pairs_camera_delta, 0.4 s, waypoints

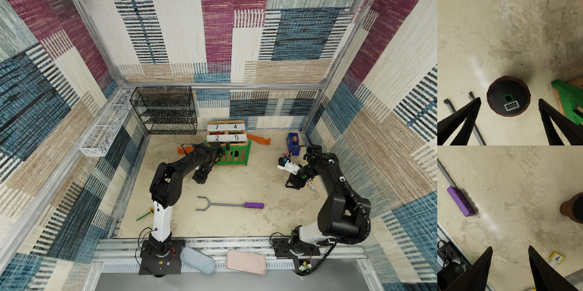R 358 183 840, -30 51 80, 60 -55 58, 57. L -94 167 938, -23 55 80, 38 -71 60, 92. Camera 897, -2 -64 -77

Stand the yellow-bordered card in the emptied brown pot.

R: position x=+84 y=-19 z=+21 rotation rx=-8.5 ry=+18.3 rz=+4.9 grip=+5 | L: position x=-39 y=+19 z=-80 rotation rx=-2.9 ry=+9.4 rz=+11.2 grip=-8
